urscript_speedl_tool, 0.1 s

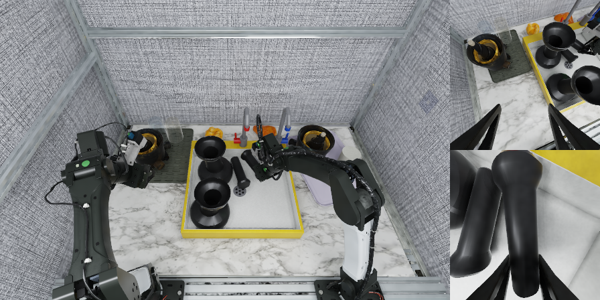R 147 813 553, -19 91 36, 89 0 45, 40. L -257 603 422, 24 77 59, 93 -2 -36, 72. Camera 862, 0 77 64, 100 0 0

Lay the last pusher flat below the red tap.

speedl(in_tool([-0.046, 0.001, 0.044, -0.04, -0.06, 0.02]), a=5) # right
rq_move(255) # right
speedl(in_tool([0.000, 0.000, 0.000, 0.00, 0.00, 0.00]), a=5) # left
rq_move(55) # left
